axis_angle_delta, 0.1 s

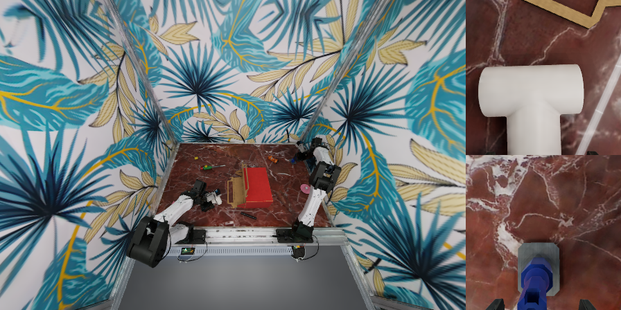R 524 -470 78, 44 13 -89, 29 -96 0, 50. L 185 185 33, 18 -41 -89, -90 -43 2, 59. Camera -105 62 890, 63 -2 -78, -1 -100 2

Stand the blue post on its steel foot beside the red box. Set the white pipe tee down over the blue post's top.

right position: 0.5 0.5 -2.1; rotation: 0.43 -0.48 0.76 1.1; gripper: 5.0
left position: 1.3 -0.9 -1.0; rotation: -0.28 -0.66 0.70 2.3; gripper: 5.8
